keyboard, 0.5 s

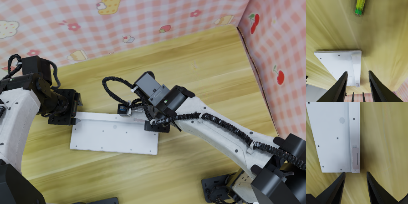R -1 702 108, -22 97 1, 8 1 100, 49. L -235 700 124, 21 98 -2, 7 0 100, 47. Camera 758, 0 98 22, 100 0 0

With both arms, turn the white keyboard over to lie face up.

R> a1 f5 x1 L> f5
